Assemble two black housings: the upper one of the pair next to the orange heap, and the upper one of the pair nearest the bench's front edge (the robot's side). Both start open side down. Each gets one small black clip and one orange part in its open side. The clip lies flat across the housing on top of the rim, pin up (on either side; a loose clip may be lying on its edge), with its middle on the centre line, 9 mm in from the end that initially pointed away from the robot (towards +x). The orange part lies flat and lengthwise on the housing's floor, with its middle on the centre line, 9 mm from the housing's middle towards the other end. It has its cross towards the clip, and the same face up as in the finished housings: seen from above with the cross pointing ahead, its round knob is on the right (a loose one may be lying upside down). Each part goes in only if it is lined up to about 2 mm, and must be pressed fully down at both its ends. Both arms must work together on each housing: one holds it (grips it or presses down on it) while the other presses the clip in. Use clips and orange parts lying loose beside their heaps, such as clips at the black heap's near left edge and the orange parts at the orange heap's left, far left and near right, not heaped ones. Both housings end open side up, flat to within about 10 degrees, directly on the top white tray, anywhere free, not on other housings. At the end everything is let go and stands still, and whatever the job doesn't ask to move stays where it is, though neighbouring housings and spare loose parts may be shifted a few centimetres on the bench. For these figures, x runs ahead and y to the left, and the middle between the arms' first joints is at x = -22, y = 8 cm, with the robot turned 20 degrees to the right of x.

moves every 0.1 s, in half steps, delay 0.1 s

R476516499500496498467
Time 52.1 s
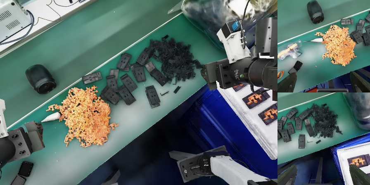C574 R558617300485588545595501530092 L426619258484589543595503530092

R453532499499492496467
R427548497499490494484
R415552495501490494500
R403562492502492492500
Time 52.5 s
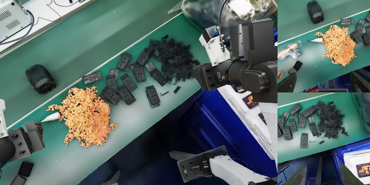C574 R549624300484590541592499539060 L426619258484589543595503530092

R397566493502492492500
R395570494500492492500
R394576498498494489500
R391584500497492487500
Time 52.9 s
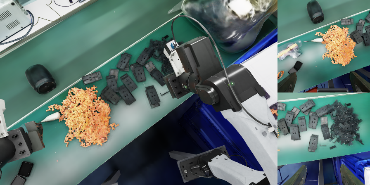C574 R529636299483590540587495549060 L426619258484589543595503530092

R391584500498492489500
R391582500500492490500
R391580500500490490500
R389582499499490487500
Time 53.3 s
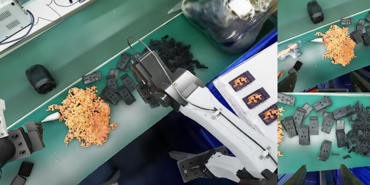C574 R509651299485592536581491558060 L426619258484589543595503530092

R387578501500488490500
R375566506503488495500
R370554511507486497500
R380544511506488499500
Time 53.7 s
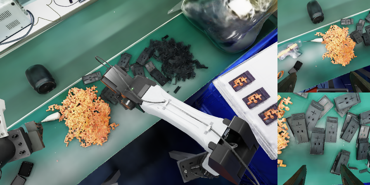C574 R491669297490595531574486566060 L426619258484589543595503530092

R395540511504488499500
R411528510506492501500
R419522512506492501500
R444506510505496503500
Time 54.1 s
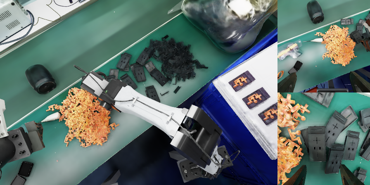C574 R476679297491595530568484572060 L426619258484589543595503530092

R465494510505498503500
R479484510507500504500
R482482508507500506500
R482486506505500503500
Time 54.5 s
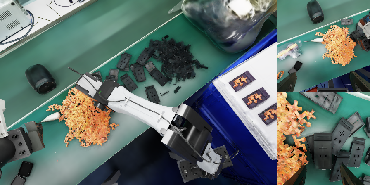C574 R473680297491595530567483572060 L426619258484589543595503530092

R483486504505500503500
R485486505
R493494503
hold
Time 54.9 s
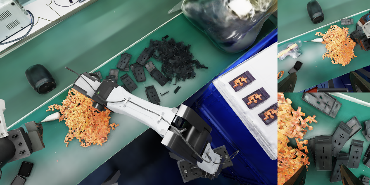C574 R471679298490594532567483572060 L426619258484589543595503530092

hold
hold
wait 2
R497514505501500502500
R495526511
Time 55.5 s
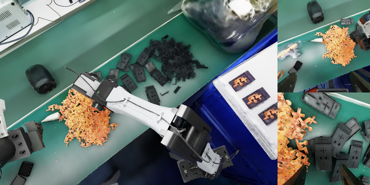C574 R470679298489594533567483572060 L426619258484589543595503530092

R499534512504498501500
R509534506
R518534504499498494500
R518536502499498494500
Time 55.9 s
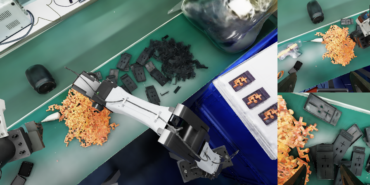C574 R467680300486592535568483571060 L426619258484589543595503530092

R518538502499496494500
R518540502499496494500
R518540502499496494500
R520540503500496492500
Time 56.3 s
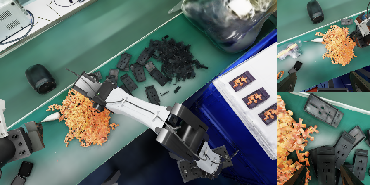C574 R466683301484592537568483572060 L426619258484589543595503530092

R520534501500498492500
R522528501498498491500
R521522499497498493500
R521520499497498493500
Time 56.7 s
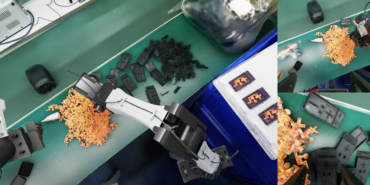C574 R466685301484591537567482572060 L426619258484589543595503530092

R521520499497498493500
R521520499497498493500
R516516500
R510508502
R504504501
